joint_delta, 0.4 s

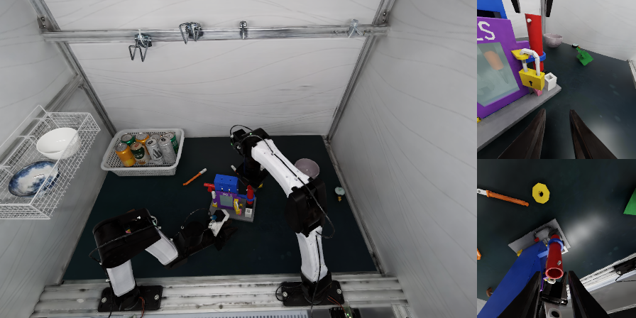R joints 29 117 117 -90 0 69, 336 -112 163, 0 0 -100, -64 -77 0, 38. L joints -57 107 22 68 1 -5, 223 -36 58, 51 -81 -29, -83 -56 10, 33. Camera -138 -58 879, 65 -1 -76, -2 -100 -1

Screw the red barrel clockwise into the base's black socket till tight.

R501490473525499451501 L500500500500500500499
